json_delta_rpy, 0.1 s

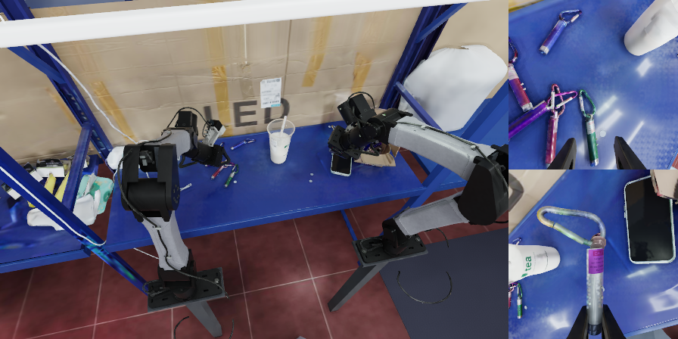R 292 -207 153, 50 11 -86, -49 -79 -38, 12. L 375 149 90, 24 -61 -76, -62 -70 36, 36. Camera -248 159 815, 61 -12 -79, -19 -98 -1

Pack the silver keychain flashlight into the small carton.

{"right": {"position": {"x": 1.6, "y": -9.9, "z": 0.0}, "rotation": {"roll": -1.6, "pitch": 1.2, "yaw": 0.2}, "grip": 0.00}, "left": {"position": {"x": 1.3, "y": 4.6, "z": -2.2}, "rotation": {"roll": 1.7, "pitch": -1.1, "yaw": 0.0}, "grip": 0.40}}
